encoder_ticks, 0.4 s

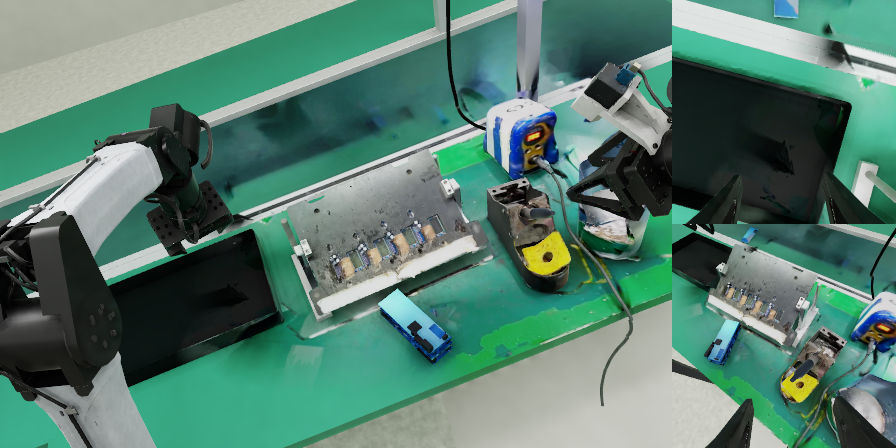R joints 68 49 47 -39 26 20, 169 -185 237, 66 47 -58, 58 -82 0, 60. L joints -18 111 93 -54 -14 -32, 428 302 130, 35 15 -92, 28 -96 -4, 60. Camera -216 128 710, 70 -4 -72, -28 -93 -23
2819,2601,2588,1599,2347,2276,60,1840,3310,3101,1428,1886,1681,60

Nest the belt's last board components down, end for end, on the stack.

2819,2601,2588,1599,2347,2276,60,1894,3412,3183,1564,1860,1770,60
